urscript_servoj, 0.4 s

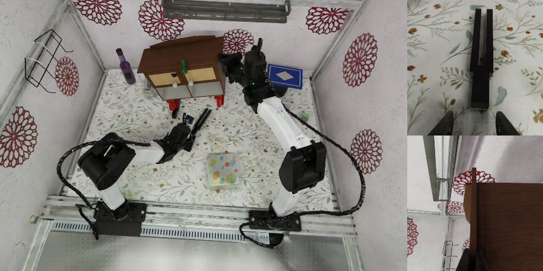R joints 20 104 93 -2 -15 77, 506 -57 350, 80 58 -17, -1 -26 -96, 6. L joints -40 103 42 17 -13 -11, 346 59 32, 69 -29 -66, -40 -92 -2, 44. Camera -122 -21 935, 46 1 -89, 5 -100 1
servoj([0.3572, 1.8082, 1.6253, -0.0295, -0.2631, 1.3368]) # right
rq_move(239) # right
servoj([-0.6934, 1.7905, 0.7363, 0.2953, -0.2285, -0.1881]) # left
rq_move(136) # left

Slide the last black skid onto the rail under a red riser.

rq_move(255) # right
servoj([-0.6824, 1.7528, 0.7210, 0.3044, -0.1680, -0.1456]) # left
rq_move(135) # left
